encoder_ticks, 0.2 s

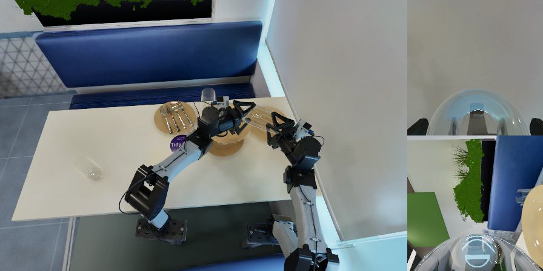R joints -7 54 41 12 -32 90, 344 -184 339, 91 41 -2, -2 0 -100, 71. L joints -33 92 67 25 29 -91, 375 -107 341, 48 -88 -1, 2 0 100, 92. Camera -117 46 1003, 51 2 -86, 4 -100 0
1967,2663,2510,2189,1689,3076,71,1673,3096,2807,2332,2377,1015,92

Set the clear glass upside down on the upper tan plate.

1970,2662,2510,2189,1694,3075,30,1660,3113,2823,2330,2363,1011,51
